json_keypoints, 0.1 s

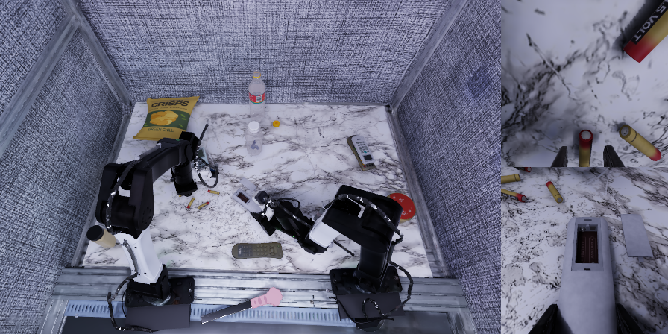R 244 -3 16, 59 63 -50, 73 -68 0, 44. L 326 251 28, -5 14 -99, -95 -31 0, 26. Camera -100 20 882, 51 0 -86, -5 -100 -3
{"right": {"points": [172.7, -78.5, 75.6, 220.3, 19.2, 15.5, 267.1, -24.5, 15.5]}, "left": {"points": [332.2, 233.3, 146.9, 304.5, 243.6, 28.3, 347.8, 257.8, 28.2]}}

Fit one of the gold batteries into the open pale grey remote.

{"right": {"points": [172.7, -78.5, 75.7, 229.2, 10.9, 15.6, 258.1, -16.2, 15.6]}, "left": {"points": [332.5, 234.7, 147.7, 306.1, 245.7, 29.0, 348.7, 259.1, 29.2]}}
